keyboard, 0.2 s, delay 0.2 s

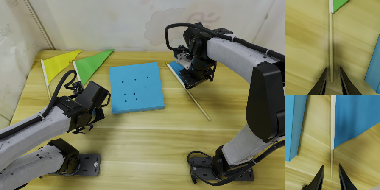R 170 654 360, -1 100 4, 86 -1 51, 30. L -203 700 263, -13 92 38, 93 -2 37, 27. Camera 715, -1 90 44, 100 1 0

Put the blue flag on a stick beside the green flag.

R> f12 L> d2 r16 k1 e4
